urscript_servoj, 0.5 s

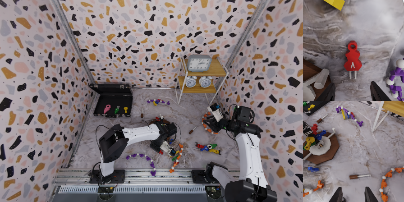R joints -20 59 59 -58 -39 -43, 257 -283 238, 61 45 -65, 59 -81 0, 29. L joints -62 108 78 -61 -1 63, 159 4 61, 1 0 -100, -81 58 0, 51. Camera -129 62 879, 64 -2 -77, 0 -100 2
servoj([-0.3483, 1.0241, 1.0355, -1.0089, -0.6873, -0.7553]) # right
rq_move(176) # right
servoj([-1.0871, 1.8837, 1.3661, -1.0672, -0.0089, 1.1076]) # left
rq_move(117) # left

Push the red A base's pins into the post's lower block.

servoj([-0.3484, 1.0278, 1.0369, -1.0110, -0.6884, -0.7553]) # right
rq_move(174) # right
servoj([-1.0931, 1.9050, 1.2990, -0.9342, -0.0091, 1.1137]) # left
rq_move(116) # left
